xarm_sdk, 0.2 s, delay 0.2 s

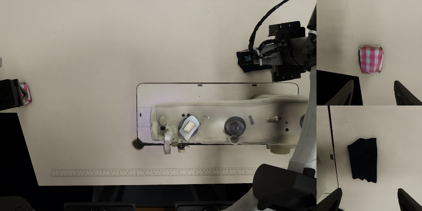R 470 -305 91, 13 0 -99, 98 15 13, 85. L 356 382 58, -3 -2 -100, 21 -98 1, 61. Camera 371 4 741, -6 -2 -100, 0 -100 2
right.set_servo_cartesian([470.3, -305.5, 91.5, 172.8, 1.1, 98.3])
right.set_gripper_position(772)
left.set_servo_cartesian([355.6, 382.3, 57.9, 179.4, 1.9, 12.3])
left.set_gripper_position(549)

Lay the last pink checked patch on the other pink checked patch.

right.set_servo_cartesian([470.0, -305.4, 91.7, 172.9, 1.1, 98.3])
right.set_gripper_position(773)
left.set_servo_cartesian([350.3, 381.4, 84.6, 180.0, 0.2, 12.3])
left.set_gripper_position(561)
